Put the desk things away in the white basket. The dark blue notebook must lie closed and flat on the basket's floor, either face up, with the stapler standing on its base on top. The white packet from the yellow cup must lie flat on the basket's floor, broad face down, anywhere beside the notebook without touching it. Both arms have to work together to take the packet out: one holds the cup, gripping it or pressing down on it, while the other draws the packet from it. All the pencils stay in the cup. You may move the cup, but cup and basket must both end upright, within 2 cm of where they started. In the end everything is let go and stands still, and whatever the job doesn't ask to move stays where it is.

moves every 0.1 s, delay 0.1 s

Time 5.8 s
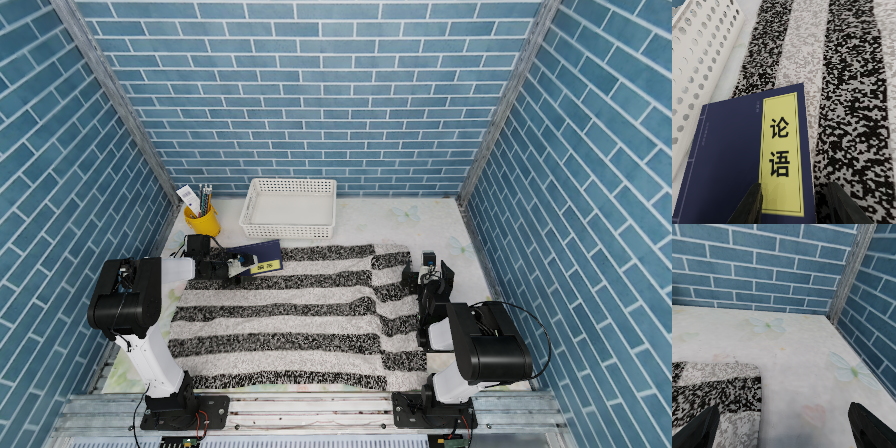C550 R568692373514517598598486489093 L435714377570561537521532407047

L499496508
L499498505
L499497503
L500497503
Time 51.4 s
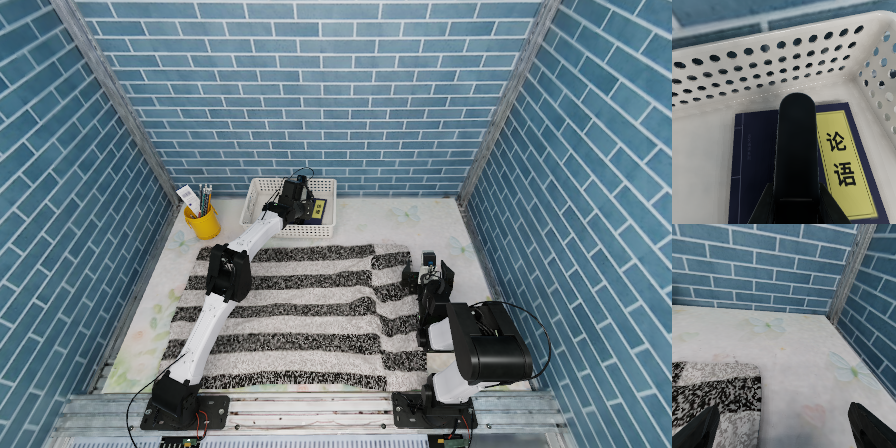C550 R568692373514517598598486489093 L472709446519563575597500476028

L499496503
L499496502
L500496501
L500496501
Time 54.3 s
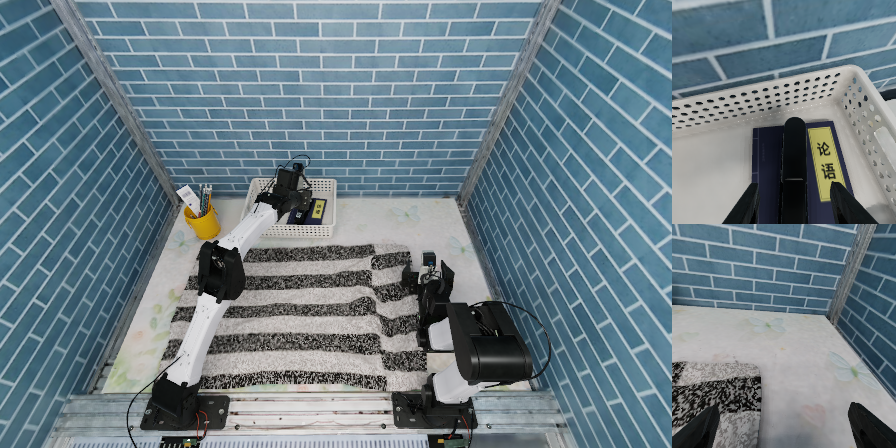C550 R568692373514517598598486489093 L469692439518563576597500477051

L477483479507496497507
L474485482510495497507
L469489478509495497500
L478487488509496497500
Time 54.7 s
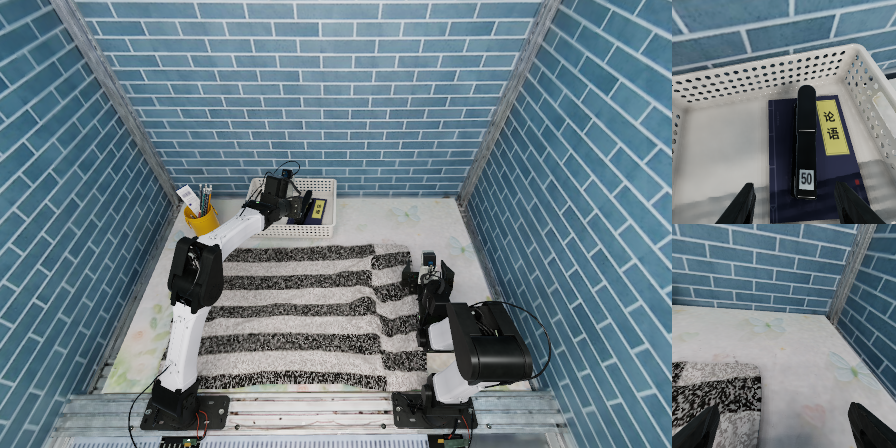C550 R568692373514517598598486489093 L461690428516561578598500480058

L477483490511495496505
L475485487512495497505
L468491479510494497500
L475490488509495498500
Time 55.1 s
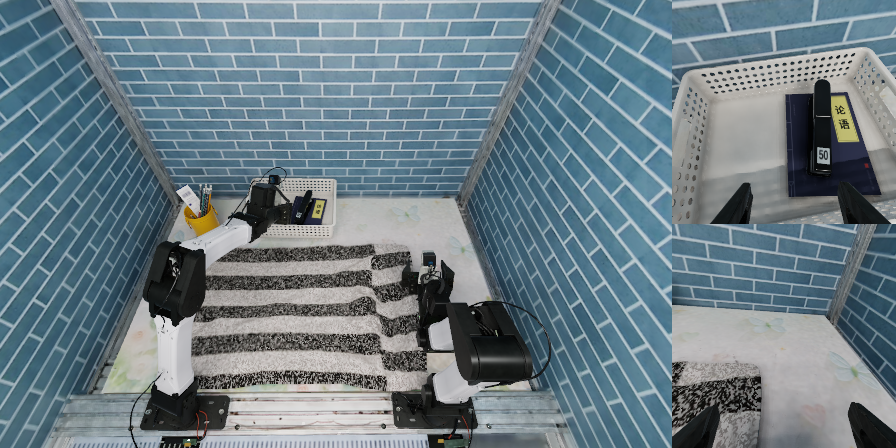C550 R568692373514517598598486489093 L453687421513555582599500484062

L473488491511495497506
L471490489511495497506
L464496481510494498500
L472494488509495499500
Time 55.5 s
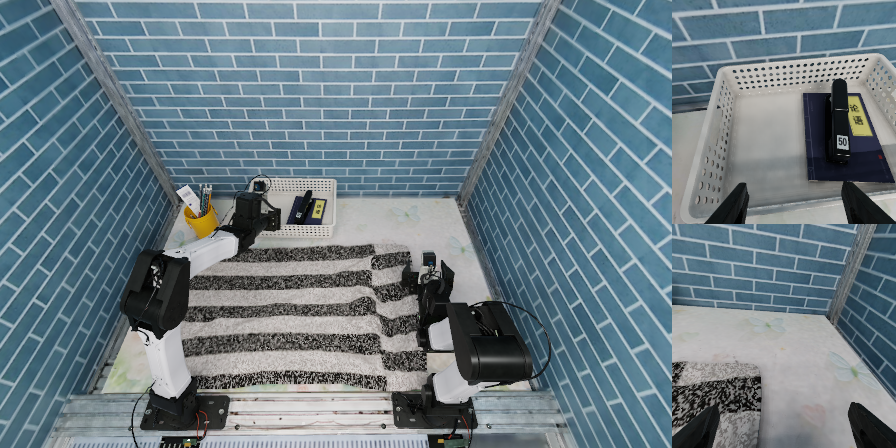C550 R568692373514517598598486489093 L443685415509549587599499490067

L473491490511495499506
L471491489512495499506
L463496483511494499500
L470495490509495500500
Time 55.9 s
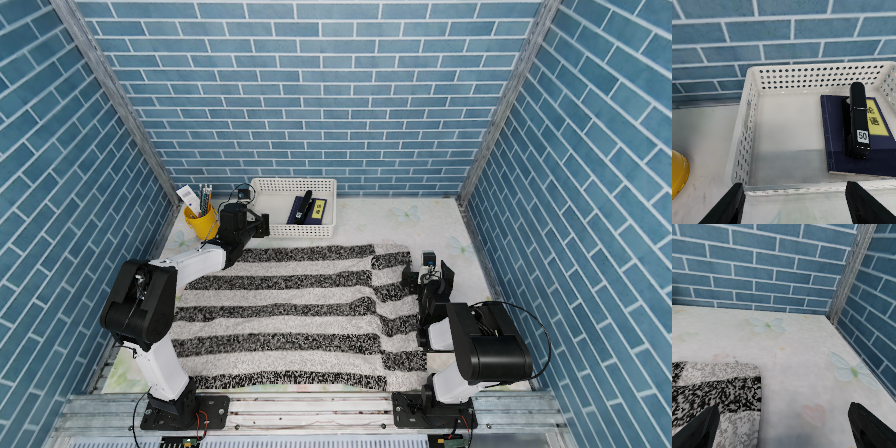C550 R568692373514517598598486489093 L433684409505542591600498496073

L470494491510496500506
L469495490511496501506
L462500484511495502500
L471498490509496502500
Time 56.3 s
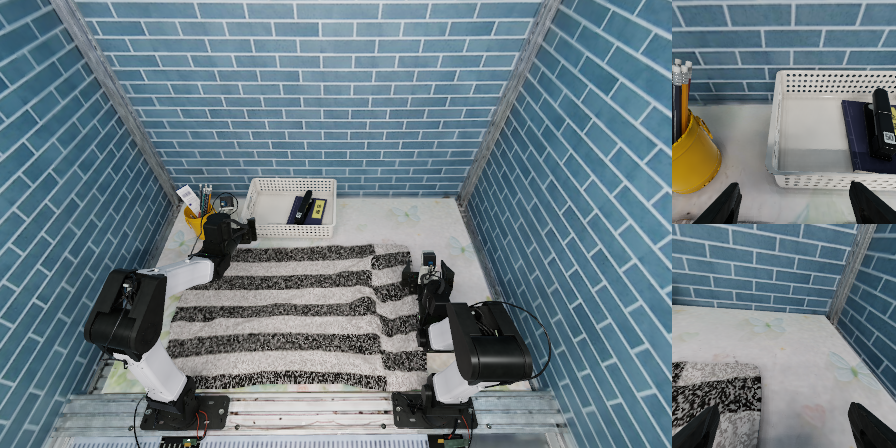C550 R568692373514517598598486489093 L422684404498535594600498503078

L473497492510497502506
L471498492511497502506
L463503488511497502500
L471501492509498502500
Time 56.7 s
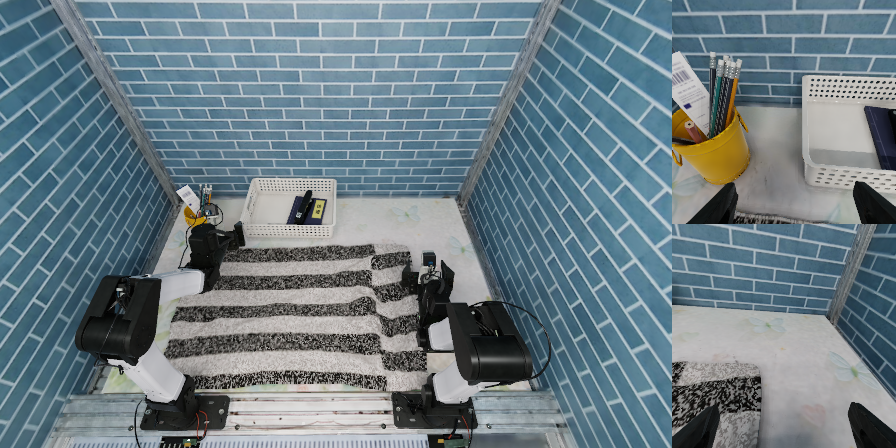C550 R568692373514517598598486489093 L410685400491528596599498510084

L474502496510499502500
L474506499510500503500
L468516499509499503500
L474520499505499503500
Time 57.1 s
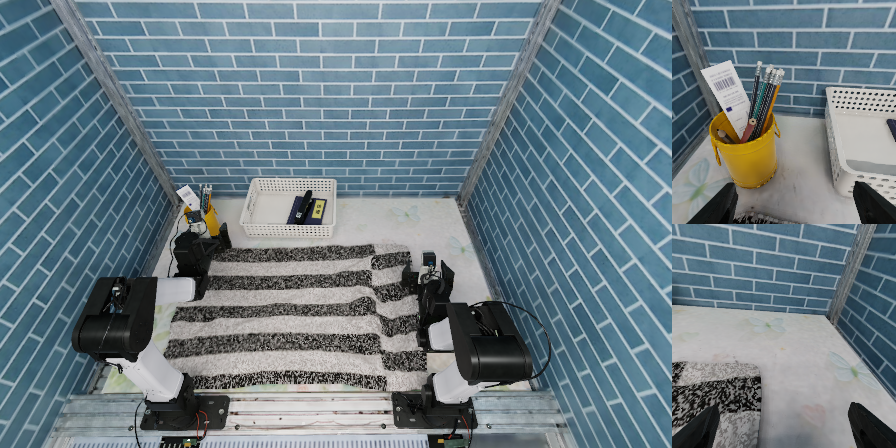C550 R568692373514517598598486489093 L399685399485518597599498515083

L479523502504500503508
L483521506505502503508
L482525507505502503500
L482525506504501502500
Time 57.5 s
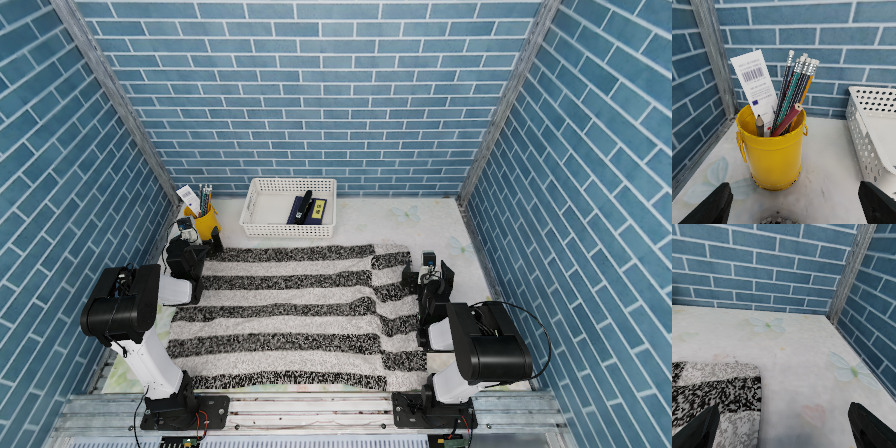C550 R568692373514517598598486489093 L391692400482515597598498518091

L488515506504501502500
L496509508505502502500
L499507510504502503500
L500512510503502502500
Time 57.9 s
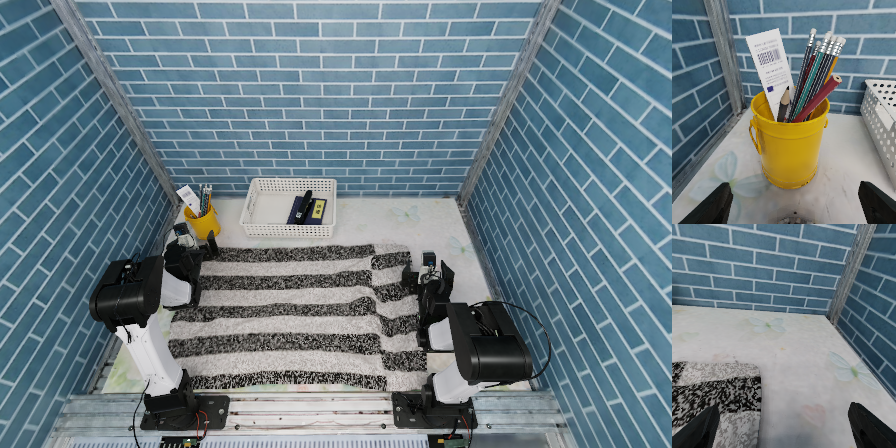C550 R568692373514517598598486489093 L387696402481512597598498520091

L500515508501502502500
L500515507
L500515506
L500515506
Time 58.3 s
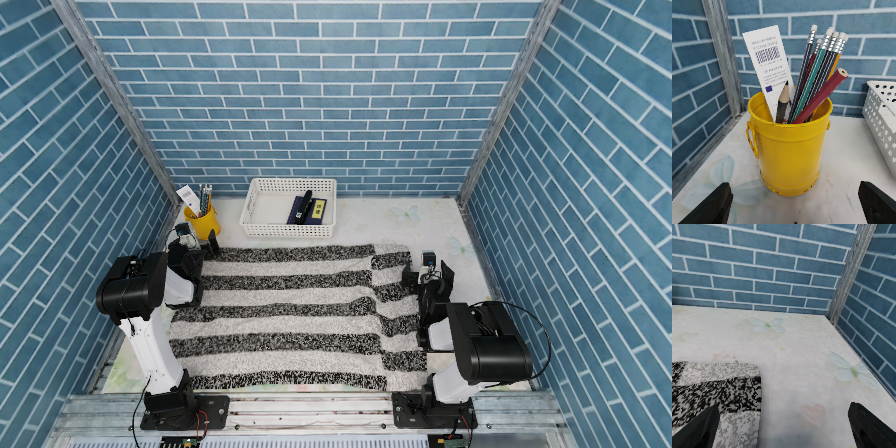C550 R568692373514517598598486489093 L387697403481510598598498520091

L500515505
L500514503
L500512502
L501511502
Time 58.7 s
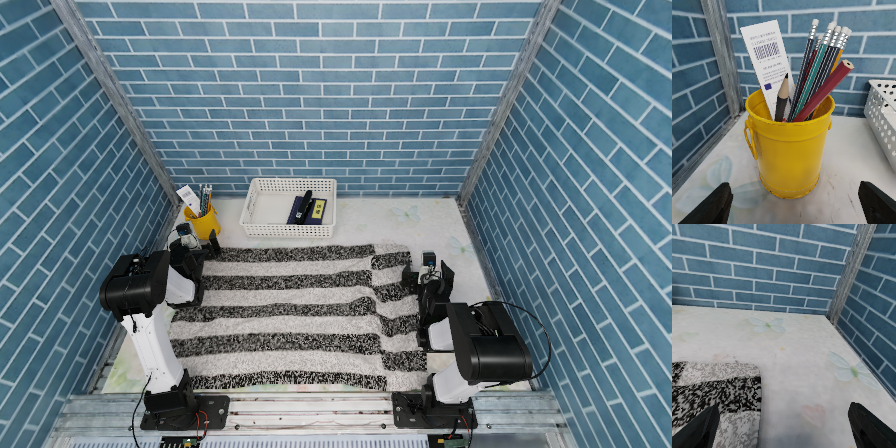C550 R568692373514517598598486489093 L387698404481510598598498520091

L501511501
L501512501
L501512501
L500511501
